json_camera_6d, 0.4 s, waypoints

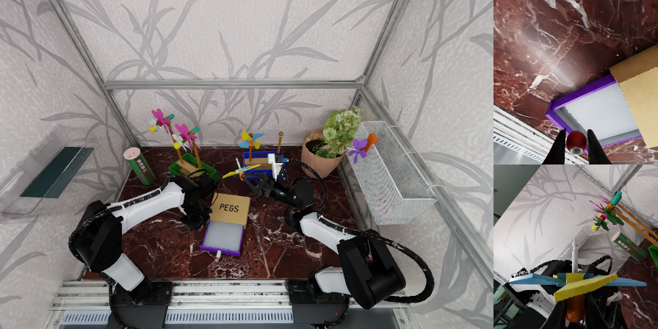R -5 41 687, -92 -39 3, 2 3 100, 17. L -176 240 816, 5 70 71, 65 -57 51, 18. Camera 878, 0 -65 -76
{"right": {"position": [-0.005, 0.041, 0.687], "rotation": [0.394, -0.919, 0.021, 0.017, 0.030, 0.999], "gripper": 0.017}, "left": {"position": [-0.176, 0.240, 0.816], "rotation": [-0.762, -0.431, 0.484, 0.645, -0.567, 0.512], "gripper": 0.018}}

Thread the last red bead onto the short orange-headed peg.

{"right": {"position": [-0.002, 0.111, 0.706], "rotation": [0.233, -0.951, -0.202, 0.071, -0.190, 0.979], "gripper": 0.000}, "left": {"position": [-0.184, 0.194, 0.769], "rotation": [-0.741, -0.248, 0.624, 0.608, -0.642, 0.467], "gripper": 0.000}}
